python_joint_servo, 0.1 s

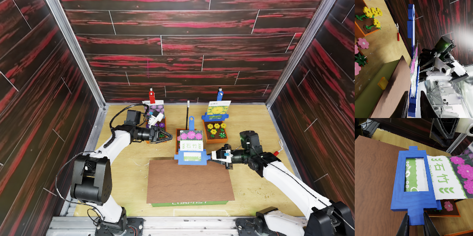R joints 17 68 43 -19 -52 -61, 241 -89 196, 18 88 -44, 93 -1 36, 20. L joints -9 95 67 -26 79 -14, 323 91 235, -3 -99 -16, -37 -13 92, 19. Camera -116 53 914, 63 0 -78, 0 -100 0
right.servo_j([0.301, 1.191, 0.749, -0.334, -0.905, -1.067])
right.gripper.move(0.020)
left.servo_j([-0.159, 1.665, 1.164, -0.457, 1.379, -0.242])
left.gripper.move(0.019)

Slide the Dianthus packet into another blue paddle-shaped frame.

right.servo_j([0.310, 1.053, 0.739, -0.527, -0.755, -1.276])
right.gripper.move(0.008)
left.servo_j([-0.121, 1.659, 1.245, -0.710, 1.274, -0.127])
left.gripper.move(0.026)
